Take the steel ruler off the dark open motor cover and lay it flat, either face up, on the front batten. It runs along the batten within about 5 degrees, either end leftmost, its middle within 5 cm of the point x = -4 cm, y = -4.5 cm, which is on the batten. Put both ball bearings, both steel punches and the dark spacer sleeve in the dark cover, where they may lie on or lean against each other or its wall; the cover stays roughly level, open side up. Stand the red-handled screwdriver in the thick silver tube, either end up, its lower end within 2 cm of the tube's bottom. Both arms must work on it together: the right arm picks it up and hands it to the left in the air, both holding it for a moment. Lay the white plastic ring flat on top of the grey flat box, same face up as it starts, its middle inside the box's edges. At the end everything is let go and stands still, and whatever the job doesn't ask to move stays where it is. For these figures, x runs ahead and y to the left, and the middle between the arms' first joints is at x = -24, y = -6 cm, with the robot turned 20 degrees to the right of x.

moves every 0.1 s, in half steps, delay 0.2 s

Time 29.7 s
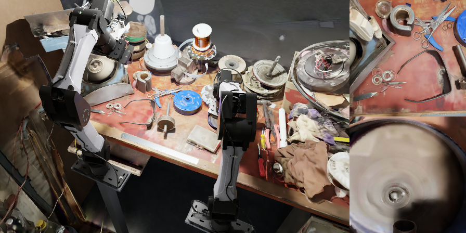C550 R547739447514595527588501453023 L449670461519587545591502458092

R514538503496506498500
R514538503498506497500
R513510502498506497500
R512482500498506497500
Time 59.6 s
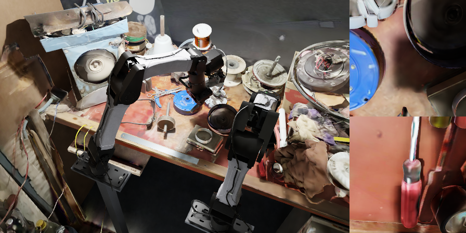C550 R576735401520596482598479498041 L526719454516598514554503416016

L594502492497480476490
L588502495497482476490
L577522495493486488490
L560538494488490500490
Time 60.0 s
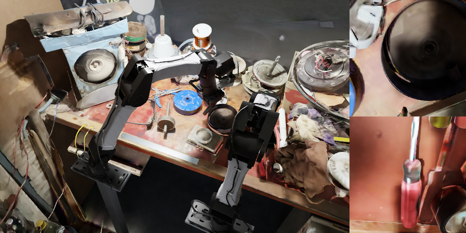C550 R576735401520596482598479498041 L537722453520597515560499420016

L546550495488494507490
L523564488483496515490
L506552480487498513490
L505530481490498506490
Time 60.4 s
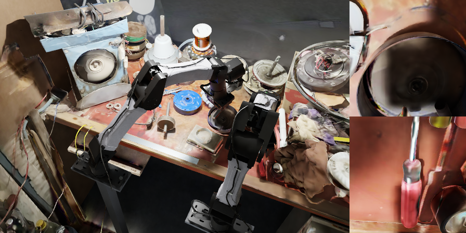C550 R576735401520596482598479498041 L544730455519597513563499422016

L505506481495498499490
L508500483495498496490
L508500483495498496514
L507498481495498496512
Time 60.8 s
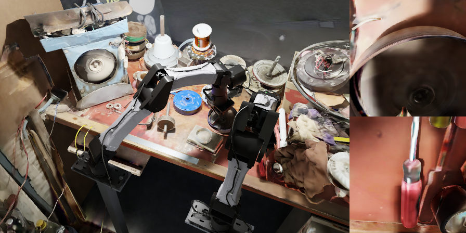C550 R576735401520596482598479498041 L543737455513599510563500422016

L507498481495498496510
L511494484495498496500
L514490484497498495500
L514488484496498493500
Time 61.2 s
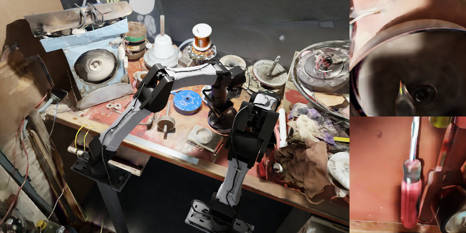C550 R576735401520596482598479498041 L542738454511599509563500422027

L514460484500498488500
L514432484503498482500
L511396484506498475500
L512356486511498468500
L496344490512506467505
L471354492513514471505
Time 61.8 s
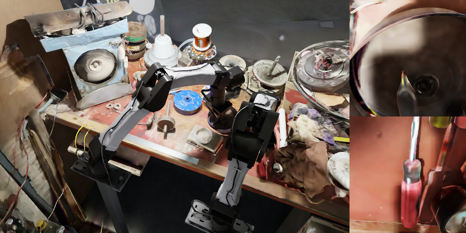C550 R576735401520596482598479498041 L541733454513599510563500422027

L444404492507522484505
L430444496502530496500
L423470505501532502500
L444476504500526500500
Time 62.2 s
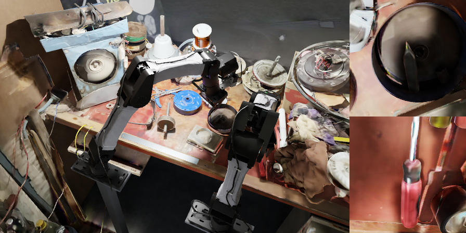C550 R576735401520596482598479498041 L535719452520597513558499419033

L444472497500528500500
L439464493501532497500
L422466491500536500500
L439464495501528497500
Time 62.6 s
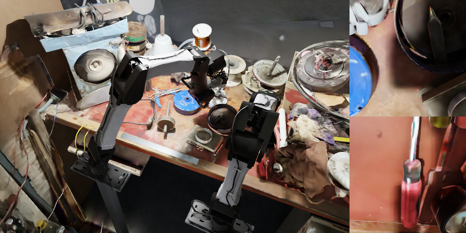C550 R576735401520596482598479498041 L523721454514598510549502413034

L440466497502530499500
L435472493499532503500
L417478490497534507500
L431474491498528504500
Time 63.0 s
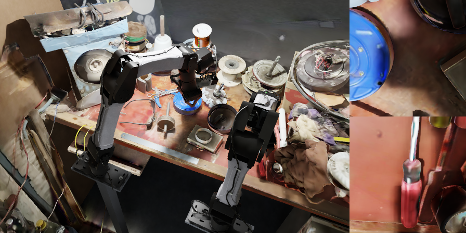C550 R576735401520596482598479498041 L510720455511599508535504406034

L429474487499530505506
L424476488499532505506
L410480487499534510500
L424478490500528507500
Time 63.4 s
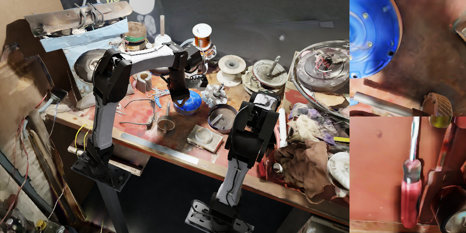C550 R576735401520596482598479498041 L501721456507600506525504403038

L424478490501530509500
L419480491499532510500
L403484491498534513500
L419482491499528510500
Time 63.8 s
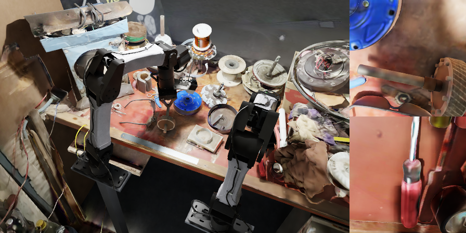C550 R576735401520596482598479498041 L488721456502600504510504401039

L420484488500530512505
L420484488500532512505
L404486488499534514500
L421484490500528512500
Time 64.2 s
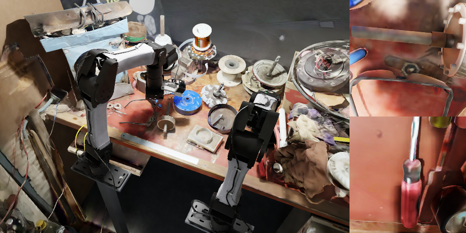C550 R576735401520596482598479498041 L475722457496600504498503400044

L423484489500530512500
L420486488498534513500
L407490489499534514500
L424488490500528512500
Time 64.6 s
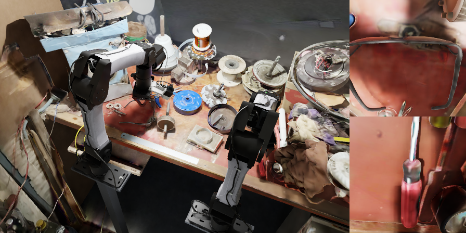C550 R576735401520596482598479498041 L464722458491599504487503401044

L429496494500532512500
L431506502503534512500
L435510505502530511500
L450518510504522507500
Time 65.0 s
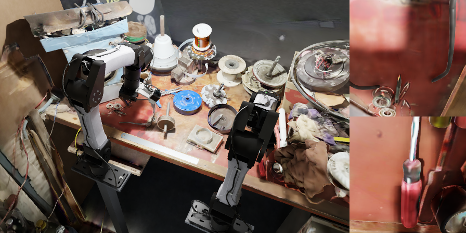C550 R576735401520596482598479498041 L452724457484599504474499403044

L468520517508516502500
L477524516507512500500
L483520515506508499500
L488516514506506499500
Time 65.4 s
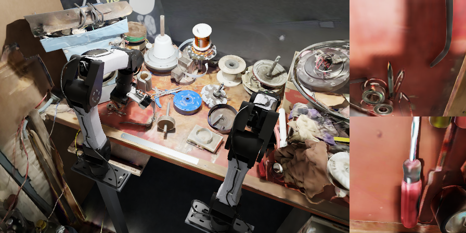C550 R576735401520596482598479498041 L443729458480598504466497406044

L492518510503504498500
L494518506
L494520506
L495520503
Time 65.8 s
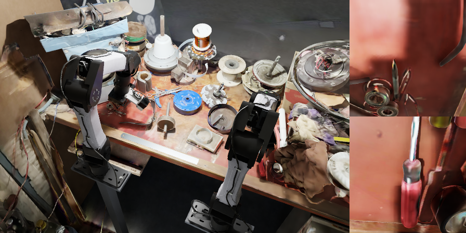C550 R576735401520596482598479498041 L441731460481598507464500407044

L494520501
L496518500
L497512499
L496506498
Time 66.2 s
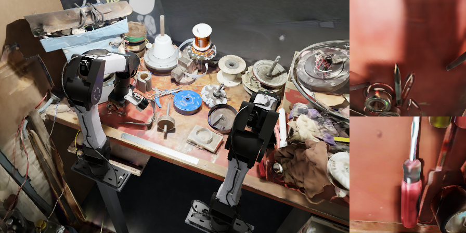C550 R576735401520596482598479498041 L441735461481598507464500407044

L497504495
L497502495
L499502494
L499502494
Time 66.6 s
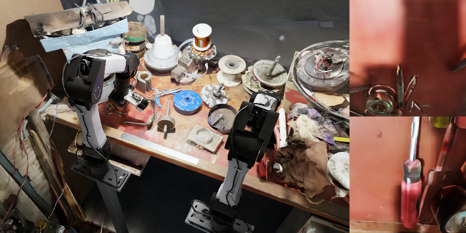C550 R576735401520596482598479498041 L441735462481598508464500407044

L499502494
L498502492
L498502492
L498502492
L499502494
L499502494
L500502496
L500500496
L500500496
hold
hold
L500500496
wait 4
L497504499
L497510499
L498516501
L499518505
L501520509
L501518509
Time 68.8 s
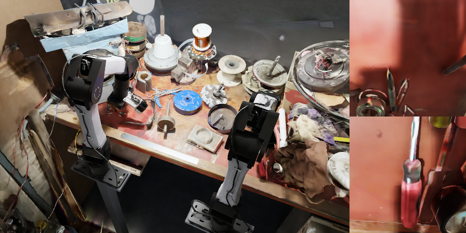C550 R576735401520596482598479498041 L440737460481598506463499407044

L500520507
L500520507
L500522507
L500524507
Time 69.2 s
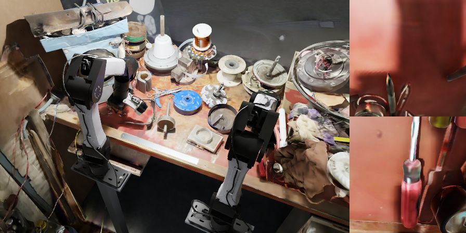C550 R576735401520596482598479498041 L439739461481598507464499407044

L501520509
L501520509
L501520509
L500524507
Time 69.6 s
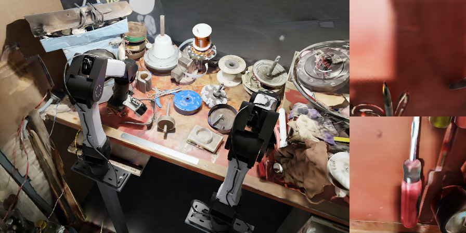C550 R576735401520596482598479498041 L439742461481598507464499407044

L500520507
L500520507
L501520509
L501518506
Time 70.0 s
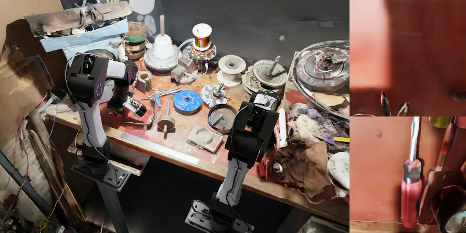C550 R576735401520596482598479498041 L438744461481598507464499407044

L501520506
L501520506
L501524506
L501524506
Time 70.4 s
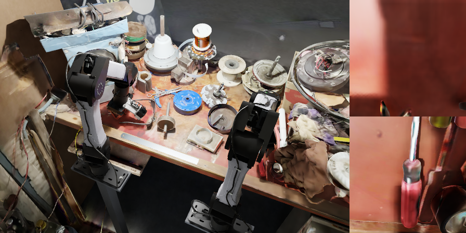C550 R576735401520596482598479498041 L438746461481598507463499407044

L500500500
hold
L500498500
hold
L500500500
L500502500
L500502500500500500460
L500502500500500500460
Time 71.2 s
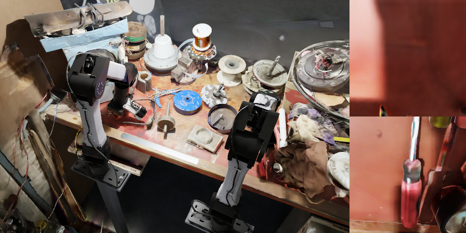C550 R576735401520596482598479498041 L438747461481598507463499407044

L503502505502500499478
L505502511505500497494
L505502511505500497494
L505502511505500497494
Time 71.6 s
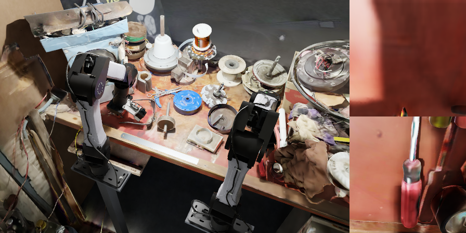C550 R576735401520596482598479498041 L438747460480598505463497407006

L506502510
L505502511
L505502511
L506502510
L505502511
L505502511
L505502511
L505502511
L509476511
L512450509
L517414508504494495494
L521380508506490491494
L540364504507476484494
L555366490501464478494
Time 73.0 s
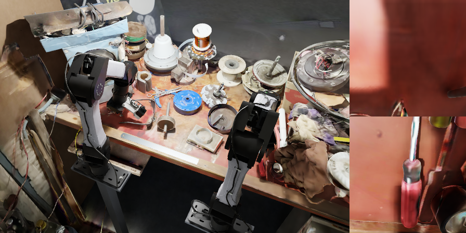C550 R576735401520596482598479498041 L438742461480598506463498407006

L577406476495462477494
L593444472494464478494
L601470466492464479494
L573480477495470484494
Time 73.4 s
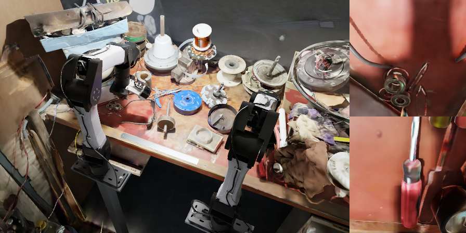C550 R576735401520596482598479498041 L446724464487599509475506403006

L574482487497468483494
L582488492497468483494
L600488495497466483494
L584488496498474485494
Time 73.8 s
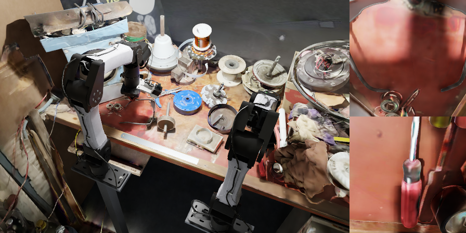C550 R576735401520596482598479498041 L458722460494600506488506401006

L582488497498470482494
L587488496498468482494
L603488500500466481494
L589488500500474484494
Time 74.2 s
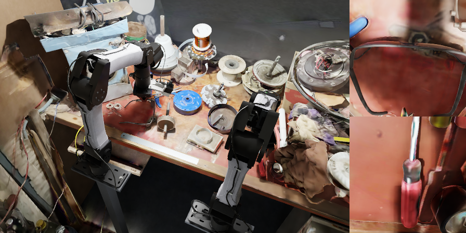C550 R576735401520596482598479498041 L469722460498600506499506400006

L589488500500472481494
L595486505502470480494
L610486508503468477494
L596488507502474480494
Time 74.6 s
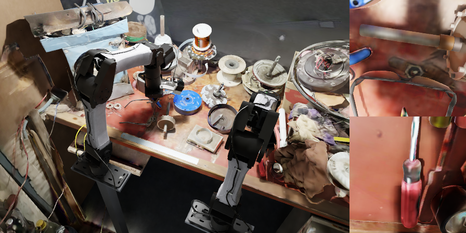C550 R576735401520596482598479498041 L479722458502600505508505400006

L596488507504472479494
L600486507504470479494
L617486508504468476494
L600486507503476477494
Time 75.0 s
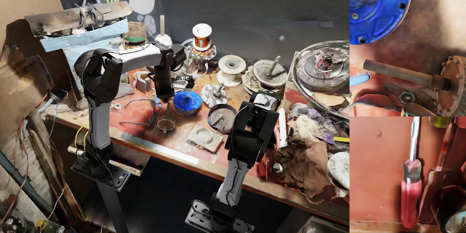C550 R576735401520596482598479498041 L490722458506600506519504402006

L599488508503474477494
L603486507504472476494
L617484508504468476494
L603486503504476479494
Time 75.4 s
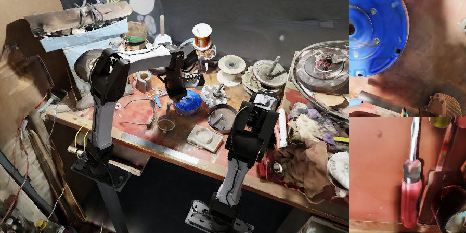C550 R576735401520596482598479498041 L501721458510599507529504405006

L602486506504474476494
L603486507504472476494
L618484510503468475494
L603484507504476476494
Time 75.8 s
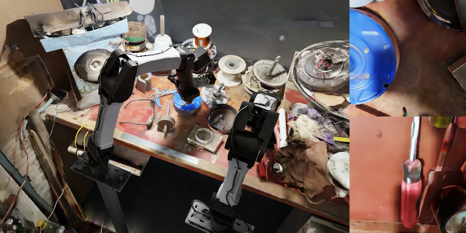C550 R576735401520596482598479498041 L513721457515598509539503408006

L602486506505474478494
L602486506505472478494
L620484509506470475494
L599488505505476478494
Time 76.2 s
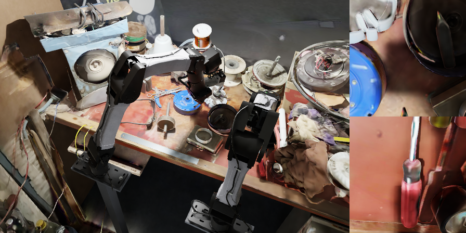C550 R576735401520596482598479498041 L525721457520597512549500413006

L591504508504474484494
L589518511502472487494
L581538514498476497494
L562560502494484509494
